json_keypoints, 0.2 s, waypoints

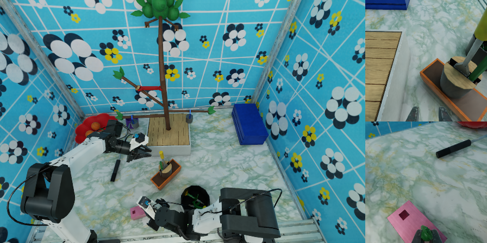R 130 105 78, 47 77 -42, 85 -52 0, 8. L 339 87 157, -1 -87 -50, -100 1 1, 19. Camera -65 -43 839, 65 -4 -76, -7 -100 -1
{"right": {"points": [73.6, 12.2, 128.4, 117.9, 112.6, 77.7, 142.2, 97.8, 77.6]}, "left": {"points": [340.7, 190.8, 217.3, 319.7, 87.0, 157.5, 359.1, 86.6, 157.2]}}

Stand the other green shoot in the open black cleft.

{"right": {"points": [73.9, 10.3, 141.8, 121.2, 106.7, 87.4, 138.3, 96.3, 87.5]}, "left": {"points": [340.7, 190.7, 217.4, 319.9, 87.0, 157.5, 358.9, 86.6, 157.2]}}
